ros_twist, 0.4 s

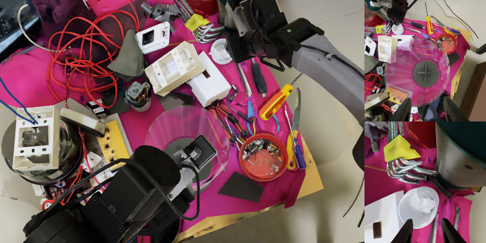R 565 -181 86, 51 19 -84, 23 -97 -7, 40. L 238 37 314, 37 -50 -78, -88 -46 -13, 44. Camera 142 48 863, 31 -7 -95, -21 -98 0

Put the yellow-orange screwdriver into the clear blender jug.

right_twist: {linear: {x: -0.035, y: -0.042, z: 0.012}, angular: {x: 0.03, y: 0.21, z: -0.40}}
right_gripper: {position: 0.039}
left_twist: {linear: {x: -0.013, y: 0.140, z: 0.031}, angular: {x: -0.06, y: 0.02, z: 0.21}}
left_gripper: {position: 0.045}
